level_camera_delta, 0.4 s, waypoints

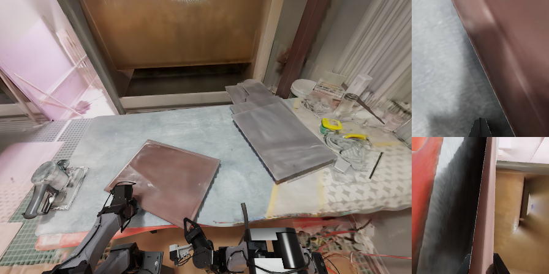R -98 763 191, -56 19 80, -17 -98 12, 18. L -377 805 255, -31 89 32, 75 2 66, 0. Camera 825, -2 75 66, 100 2 0

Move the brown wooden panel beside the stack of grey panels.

R496470500500499510496 L512491539504499503500
